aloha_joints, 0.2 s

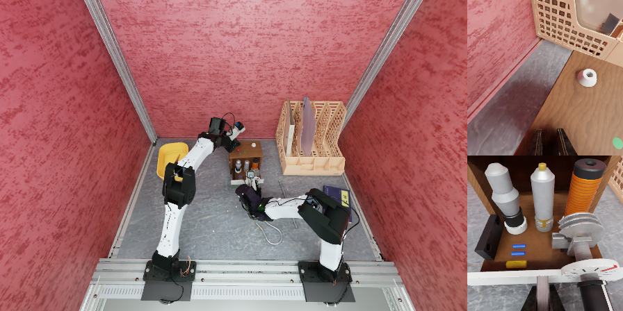R joints 53 111 54 16 41 29, 361 -13 72, 87 6 -49, 7 -100 0, 10. L joints -18 133 120 -31 27 26, 558 38 166, 46 -63 -62, -82 -57 -3, 17. Camera -119 63 891, 63 -1 -77, 0 -100 1
[-0.320, 2.317, 2.095, -0.542, 0.466, 0.451, 0.18, 0.925, 1.932, 0.943, 0.281, 0.717, 0.513, 0.11]

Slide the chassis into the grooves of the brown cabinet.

[-0.321, 2.328, 2.098, -0.568, 0.469, 0.447, 0.17, 0.920, 1.930, 0.952, 0.270, 0.688, 0.515, 0.00]
